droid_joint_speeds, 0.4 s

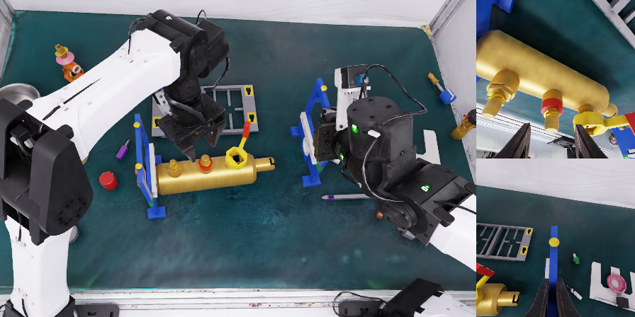R joints 34 63 45 -14 22 11, 325 -167 215, 86 12 -49, 14 -99 0, 9. L joints -33 122 111 -85 14 -71, 302 58 126, -20 -16 -97, 63 -78 0, 42. Camera -14 21 724, 44 -5 -90, -2 -100 5

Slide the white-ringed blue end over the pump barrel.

[0.00, 0.00, -0.01, 0.00, 0.00, 0.00, 1.00, -0.04, -0.03, -0.22, 0.18, -0.01, -0.04, 0.54]
